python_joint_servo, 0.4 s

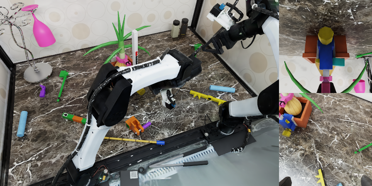R joints -22 61 76 -74 -33 -43, 238 -299 287, 60 36 -71, 51 -86 -1, 94. L joints -74 122 108 -77 -44 89, 232 -50 154, 66 22 -72, -31 95 1, 8. Camera -237 166 730, 59 -21 -78, -34 -94 0
right.servo_j([-0.380, 1.063, 1.320, -1.297, -0.582, -0.749])
right.gripper.move(0.094)
left.servo_j([-1.295, 2.121, 1.891, -1.348, -0.766, 1.555])
left.gripper.move(0.008)

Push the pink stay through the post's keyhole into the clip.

right.gripper.move(0.095)
left.servo_j([-1.269, 2.106, 1.866, -1.307, -0.764, 1.595])
left.gripper.move(0.000)
